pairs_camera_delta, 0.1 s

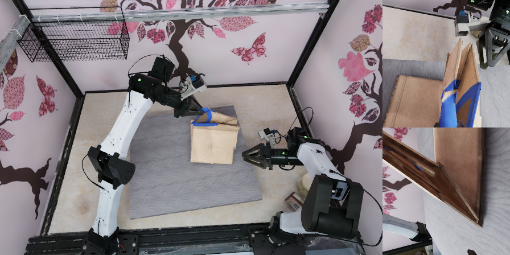R 205 107 829, -91 5 42, 38 51 77, 34. L 32 -60 782, 85 31 43, 7 73 -68, 12. Camera 922, -1 -54 -84

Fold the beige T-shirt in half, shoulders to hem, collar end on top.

R: rotation rx=-0.1 ry=-0.1 rz=+0.1 grip=+1 | L: position x=+1 y=-12 z=+58 rotation rx=+1.2 ry=-2.4 rz=-1.3 grip=-12
